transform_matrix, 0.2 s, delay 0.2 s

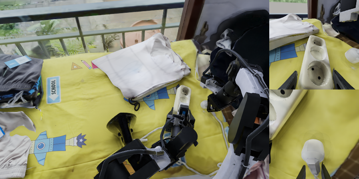R 344 -367 40, 1 20 -98, 36 -91 -18, 25. L 353 -243 30, 90 -36 -24, -36 -93 5, 61. Camera 3 -1 854, 50 -7 -86, -15 -99 0
right matrix: 0.932 0.362 0.012 0.344 0.353 -0.914 0.200 -0.367 0.083 -0.182 -0.980 0.040; gripper: 0.025
left matrix: 0.241 -0.359 0.902 0.353 -0.043 -0.932 -0.359 -0.243 0.969 0.048 -0.240 0.030; gripper: 0.061

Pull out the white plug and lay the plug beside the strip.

right matrix: 0.928 0.370 -0.036 0.338 0.368 -0.904 0.217 -0.368 0.048 -0.215 -0.975 0.022; gripper: 0.000
left matrix: 0.250 -0.341 0.906 0.353 -0.053 -0.939 -0.339 -0.236 0.967 0.036 -0.252 0.029; gripper: 0.021
